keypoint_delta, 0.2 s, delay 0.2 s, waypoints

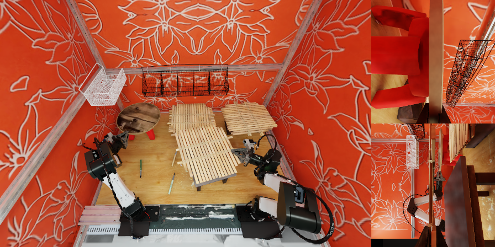R 231 710 414, -90 -1 43, 0 100 0, 6. L -405 763 595, 34 0 94, 0 -100 0, 9. Camera 909, -2 75 66, 100 3 0

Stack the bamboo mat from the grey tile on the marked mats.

R499500499501507500501494500 L500501501501442500500559500
